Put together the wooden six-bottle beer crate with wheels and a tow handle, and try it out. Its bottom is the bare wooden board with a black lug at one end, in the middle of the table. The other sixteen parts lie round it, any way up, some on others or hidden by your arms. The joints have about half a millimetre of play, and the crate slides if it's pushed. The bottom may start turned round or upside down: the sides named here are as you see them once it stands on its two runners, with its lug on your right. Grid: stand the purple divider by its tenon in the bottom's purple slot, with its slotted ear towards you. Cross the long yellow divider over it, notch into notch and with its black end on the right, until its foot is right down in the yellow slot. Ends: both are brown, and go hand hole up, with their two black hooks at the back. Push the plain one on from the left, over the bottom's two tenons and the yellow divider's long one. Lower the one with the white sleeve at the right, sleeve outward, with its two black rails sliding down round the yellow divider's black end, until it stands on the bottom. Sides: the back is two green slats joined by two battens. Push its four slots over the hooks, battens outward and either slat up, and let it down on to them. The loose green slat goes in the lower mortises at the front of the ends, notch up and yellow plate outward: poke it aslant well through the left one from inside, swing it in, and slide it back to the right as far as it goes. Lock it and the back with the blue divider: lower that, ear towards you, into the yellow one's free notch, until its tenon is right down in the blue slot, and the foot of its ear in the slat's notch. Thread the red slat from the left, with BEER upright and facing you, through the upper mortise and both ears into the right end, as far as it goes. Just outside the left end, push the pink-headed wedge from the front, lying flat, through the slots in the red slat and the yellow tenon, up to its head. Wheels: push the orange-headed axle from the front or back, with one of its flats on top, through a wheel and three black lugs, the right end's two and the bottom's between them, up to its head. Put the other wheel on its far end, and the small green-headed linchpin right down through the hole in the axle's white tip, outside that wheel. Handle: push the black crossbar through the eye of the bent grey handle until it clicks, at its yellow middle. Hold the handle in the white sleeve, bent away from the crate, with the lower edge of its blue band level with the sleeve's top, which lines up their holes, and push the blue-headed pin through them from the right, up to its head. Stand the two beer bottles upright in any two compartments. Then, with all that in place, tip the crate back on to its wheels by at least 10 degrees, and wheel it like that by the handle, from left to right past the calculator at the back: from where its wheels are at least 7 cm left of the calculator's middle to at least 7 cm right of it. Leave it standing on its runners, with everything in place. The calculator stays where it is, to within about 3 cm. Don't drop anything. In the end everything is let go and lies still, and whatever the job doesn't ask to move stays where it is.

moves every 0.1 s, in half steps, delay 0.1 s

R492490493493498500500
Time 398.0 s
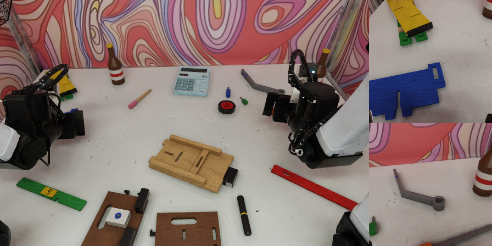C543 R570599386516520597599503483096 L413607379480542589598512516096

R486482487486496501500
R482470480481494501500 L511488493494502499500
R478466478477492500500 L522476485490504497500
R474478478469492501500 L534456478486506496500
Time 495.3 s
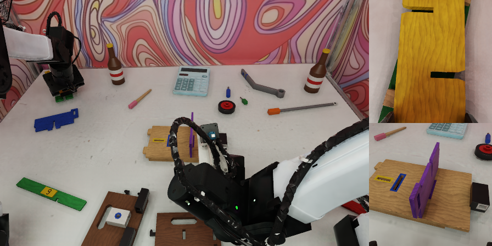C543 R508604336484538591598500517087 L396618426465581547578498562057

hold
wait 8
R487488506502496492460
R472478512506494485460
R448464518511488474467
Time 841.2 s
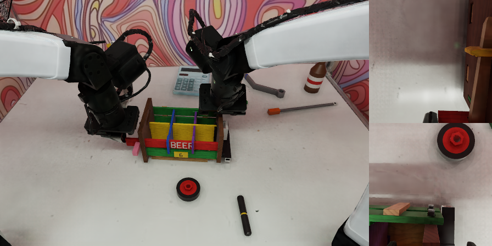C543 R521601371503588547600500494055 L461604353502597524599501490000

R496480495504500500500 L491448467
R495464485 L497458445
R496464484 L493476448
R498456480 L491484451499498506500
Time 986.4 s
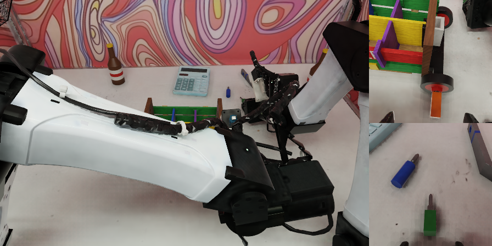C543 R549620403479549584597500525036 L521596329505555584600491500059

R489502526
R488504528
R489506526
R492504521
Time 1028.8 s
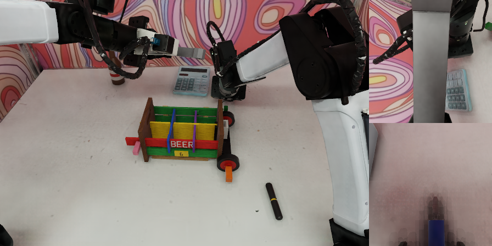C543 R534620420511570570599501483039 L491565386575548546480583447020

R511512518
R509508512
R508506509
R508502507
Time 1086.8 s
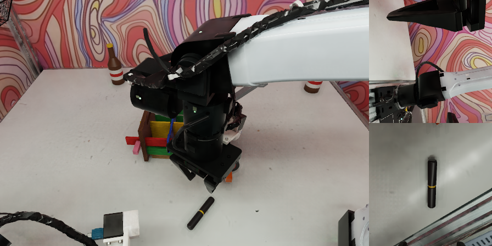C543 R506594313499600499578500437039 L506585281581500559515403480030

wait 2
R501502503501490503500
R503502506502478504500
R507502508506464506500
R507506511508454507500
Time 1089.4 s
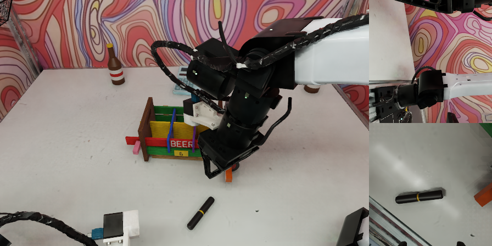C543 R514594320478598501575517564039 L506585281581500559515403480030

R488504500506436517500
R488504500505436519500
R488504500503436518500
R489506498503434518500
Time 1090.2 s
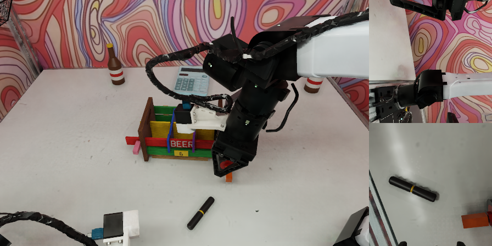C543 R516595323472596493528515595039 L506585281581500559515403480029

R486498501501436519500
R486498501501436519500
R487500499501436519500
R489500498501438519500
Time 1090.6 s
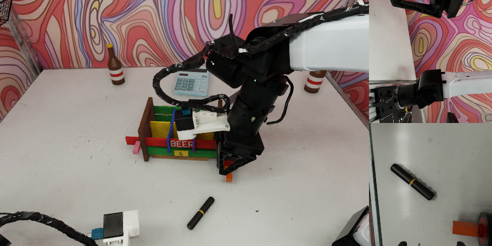C543 R517595324471595488500513599039 L506585281581500559515403480029

R489500498501438519500
R490500497501438519500
R490498497499438518500
R490500497499438518500
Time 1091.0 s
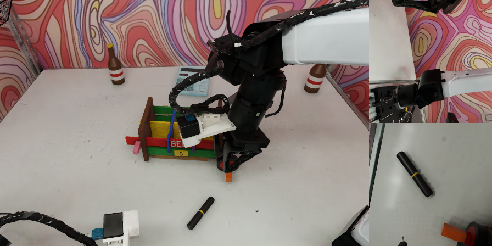C543 R518595325472595483472509595039 L506585281581500559515403480029

R493500496499438518500
R494502494499438518500
R496500495497440517500
R496500495497440517500
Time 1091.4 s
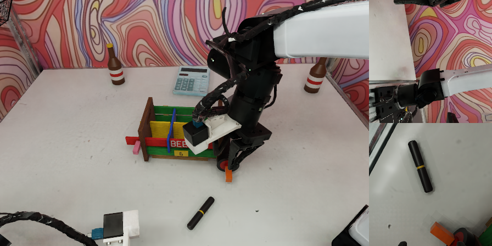C543 R519595327475594478445504584039 L506585281581500559515403480029

R495502493495448516500
R496502491494456515500
R493502489491470511500
R492502491489482510500
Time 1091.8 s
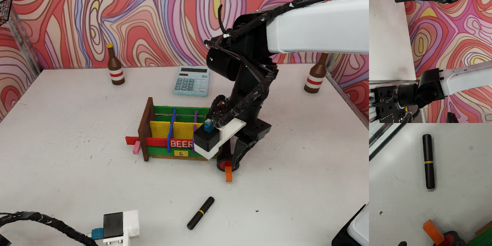C543 R520595328477594475427500568039 L506585281581500559515403480029

R491502488491490508500
R491502488489494507500
R491502488489498507500
R491502488489498507500
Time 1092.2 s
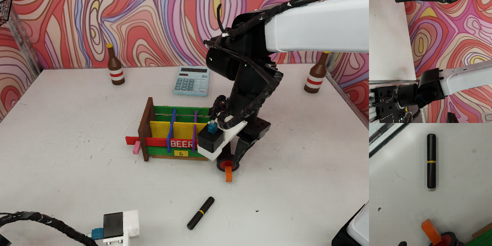C543 R520595328477594474423499564039 L506585281581500559515403480029

R492502491490500506500
R494502494491500504500
R496500495
hold
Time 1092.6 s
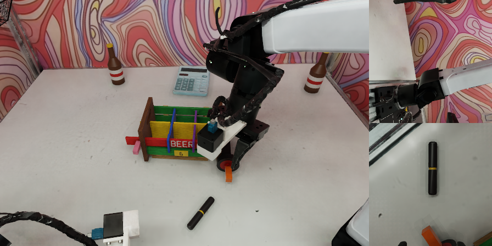C543 R519596327476592469423500563039 L506585281581500559515403480029

hold
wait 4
R493522492
R485542482
R478568474
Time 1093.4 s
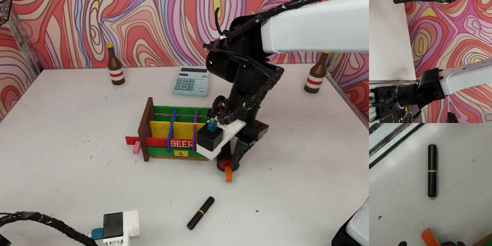C543 R519597326475592468423501563039 L506585281581500559515403480029

R471582470
R469580477
R469572486505504503500
R470566492505504503500
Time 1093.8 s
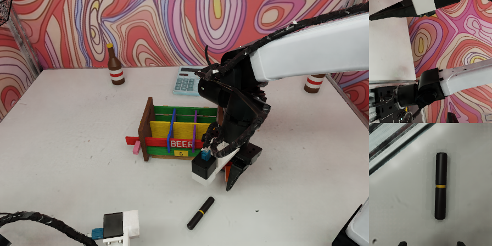C543 R516607321477591467421503562039 L506585281581500559515403480029

R472558493505504503500
R479546492
R482540492
R485536494
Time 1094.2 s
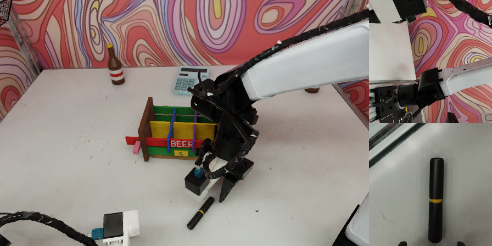C543 R513615319476592469422501562039 L506585281581500559515403480029

R487534490
R490532489
R492528491
R493528489
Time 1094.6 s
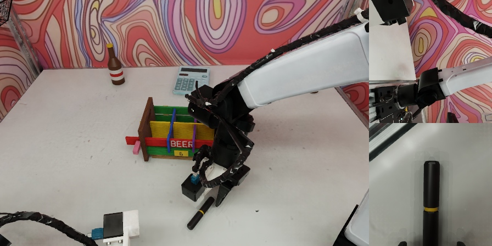C543 R512618319475592470422500563039 L506585281581500559515403480029

R494528487
R494526487
R495522488
R496518491
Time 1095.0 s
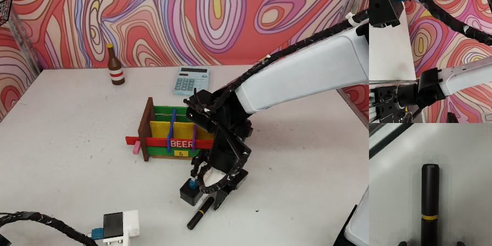C543 R511620318475592470422499563039 L506585281581500559515403480029

R499514490
R499514490
R502514489
R502514489
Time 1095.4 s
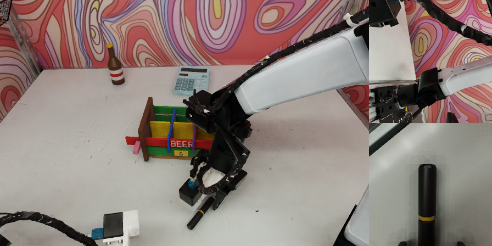C543 R511621319475592470422499563039 L506585281581500559515403480029

R501510491
R499506495
R499504497
R499504497
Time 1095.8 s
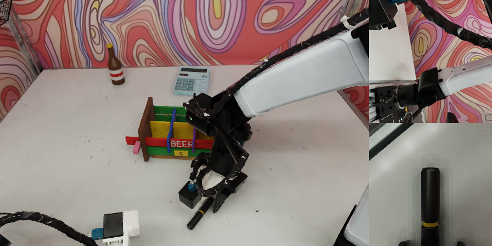C543 R511622318475592470423500564039 L506585281581500559515403480029

R501504498
R501504498
R501504498
R501504498
R501504498
R501504498
R501504498
R501504498
R501504498500498500460
R501504498500498500460
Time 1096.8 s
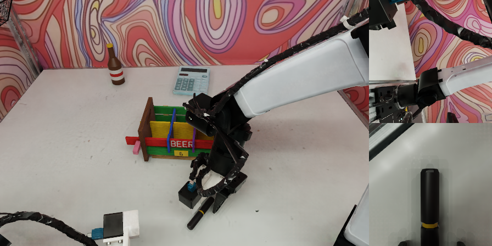C543 R511622317475592469423500564028 L506585281581500559515403480029

R503502502501498498483
R502502504503498499488
R502502504503498499488
R502502504501498498488
R502502504
R502502504
R502502504
R502502504
R502502504
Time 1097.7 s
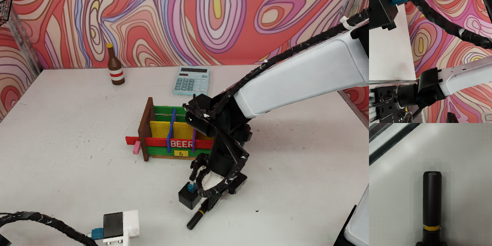C543 R511622317474591469423500563013 L506585281581500559515403480029

R502502504
R502502504
R503502502
R502502504
R502502504
R503502502
R502502504
R502502504
R502472501
R502444501
R506426506500516500490
R511414513501532503490
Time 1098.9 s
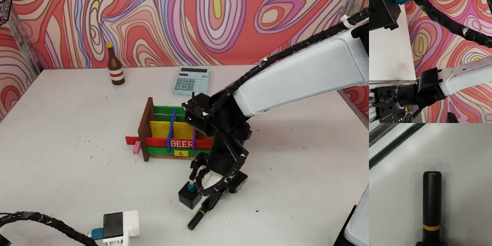C543 R511620317476592468422502563013 L506585281581500559515403480029

R518418513501546503490
R520428517499556502490
R521440515497560501490
R524450514496562500490
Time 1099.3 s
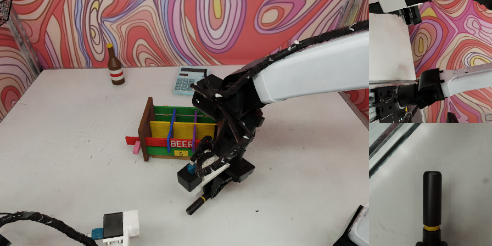C543 R512611319469592475434499576013 L506585281581500559515403480029

R525454512496564500490
R524454514498564499490
R523452516498564499490
R524452519499564502490
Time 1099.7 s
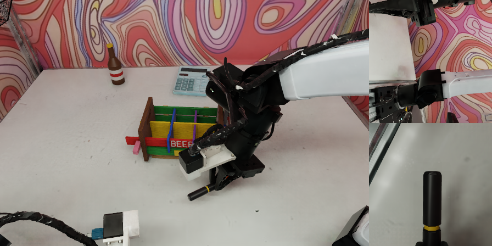C543 R515606320464592483457500590013 L506585281581500559515403480029

R526454520499566502490
R527456518499566502490
R524454519499566502490
R525454521501566503490
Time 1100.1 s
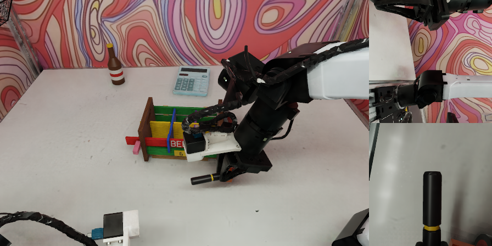C543 R518601322461592493484500599013 L506585281581500559515403480029

R525454521501566503490
R525454521501566503490
R526454520501566503490 L503494515507500504506
R526452522501566503490 L505488531515500511506
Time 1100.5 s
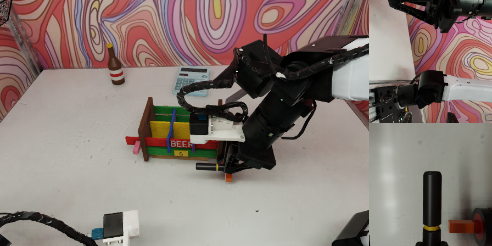C543 R520596323461592503512501599013 L506585281581500559515403480030

R525448524504566505490 L506482550526502520500
R523442527506566506490 L509480563537506528500
R521436528508566507490 L514484564544510535500
R520434530509566508490 L517490558547514539500
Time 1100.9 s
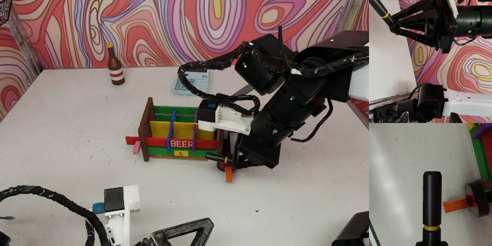C543 R524594325466593512540502592013 L506581291579499561520406472035

R521434528509566508490 L520492553550516541500
R522436526509566508490 L521494552549516543500
R522434526509566508490 L521494552549516543500
R523434527511566509490 L521492552549516543500
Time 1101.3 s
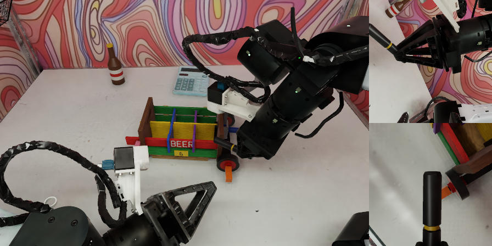C543 R527589327472594521564502577013 L507577303580498560533418453035

R524434526512566507490 L524488551548518542500
R526434527512566507490 L526482550549518540500
R527434525512566507490 L528476551548518537500
R529438526510568506490 L528476551548518537500
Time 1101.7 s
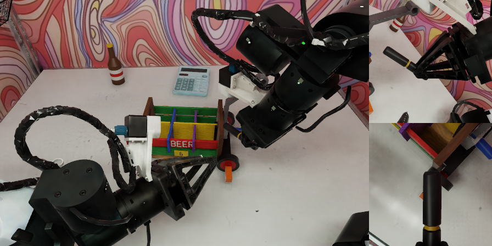C543 R529583329480593529582500557013 L508575314581501558546437437035

R530442524510568506490 L527476553548518537500
R530442524510568506490 L527472553546518536500
R531440523510568506490 L525470552547516534500
R531442523510564506490 L525470549545516533500
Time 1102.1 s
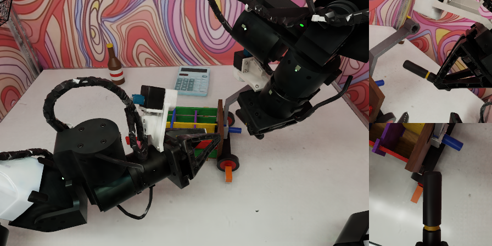C543 R532578332490594534595499531013 L510572326583504556552460425035

R527450518511550504490 L520480530536514526500
R527454513511546504490 L519486527531514523500
R525456512511542504490 L518492524526512522500
R521454515513538505490 L517488531526510520500
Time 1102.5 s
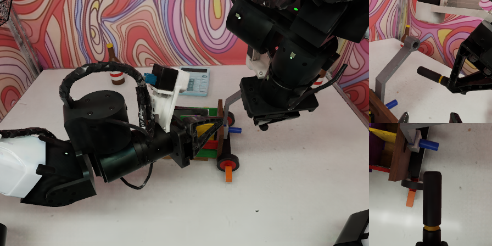C543 R534575334498594535600499509013 L512568332585505553552480417035

R520458514513534505490 L517490526520508517500
R518464517513526505490 L517496519517508515500
R516468523514520504490 L514498515513506510500
R514470527514514504490 L513498514511506509500
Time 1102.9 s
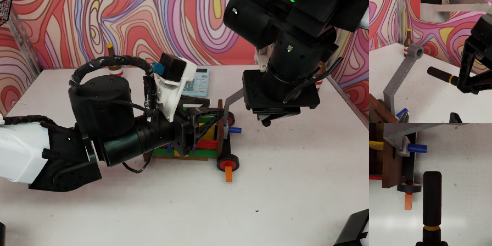C543 R535573334502594535600498497013 L513567336586506551552491415035

R514470531513512505490 L512494516510504506500
R515468534515512506490 L512492516510504506500
R510468534515512506490 L512490516509504505500
R505466526515508506490 L509492512507502504500
